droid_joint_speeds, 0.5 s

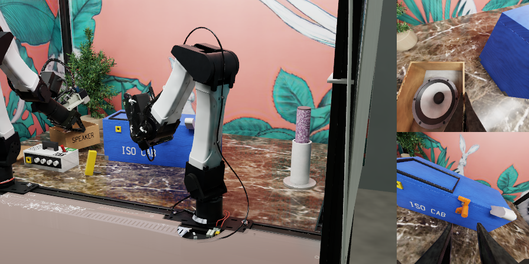R joints 65 81 28 32 55 1, 261 -65 130, 96 13 -25, 21 -91 35, 41. L joints 2 79 34 1 22 18, 354 276 81, 69 -31 -65, -40 -92 2, 4. Camera -973 -642 518, 90 34 -27, 35 -94 0

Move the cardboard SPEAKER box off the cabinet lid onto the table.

[0.00, 0.00, 0.00, 0.00, 0.00, 0.00, 0.57, 0.00, 0.02, -0.02, 0.04, 0.01, 0.00, 1.00]
